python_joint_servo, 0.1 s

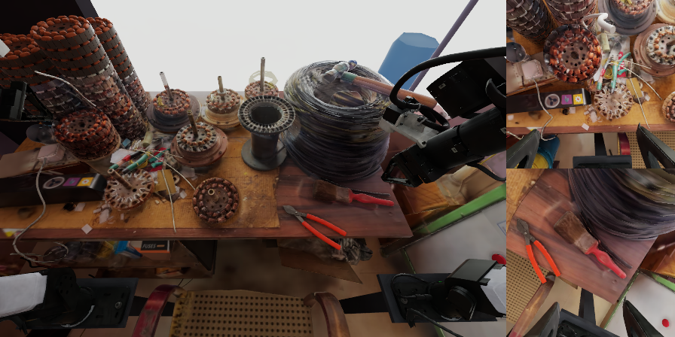R joints 29 70 72 -74 2 -1, 219 -283 199, 29 13 -95, 49 -87 3, 58. L joints 11 77 99 -84 6 12, 275 440 304, 48 0 -88, -3 -100 -2, 92. Camera -26 24 549, 59 -1 -81, -1 -100 1
right.servo_j([0.508, 1.228, 1.257, -1.288, 0.034, -0.016])
right.gripper.move(0.058)
left.servo_j([0.198, 1.346, 1.726, -1.472, 0.101, 0.213])
left.gripper.move(0.092)

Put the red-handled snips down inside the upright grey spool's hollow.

right.servo_j([0.650, 1.276, 1.199, -1.229, 0.057, 0.045])
right.gripper.move(0.051)
